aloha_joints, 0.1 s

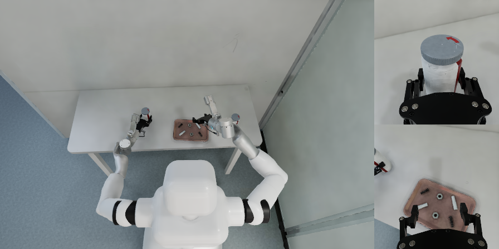R joints 48 37 -42 -111 105 55 -55, 526 -74 202, 66 38 -65, 41 -91 -12, 67. L joints -15 31 17 -76 -30 4 -15, 626 253 57, 92 -35 -17, -35 -94 0, 52. Camera -147 31 1257, 51 -3 -86, -1 -100 2
[-0.269, 0.542, 0.300, -1.332, -0.522, 0.078, -0.260, 0.77, 0.835, 0.651, -0.740, -1.944, 1.834, 0.955, -0.954, 1.00]

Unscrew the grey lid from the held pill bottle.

[-0.265, 0.560, 0.291, -1.416, -0.534, 0.148, -0.239, 0.17, 0.887, 0.617, -0.798, -1.882, 1.858, 0.940, -0.927, 1.00]
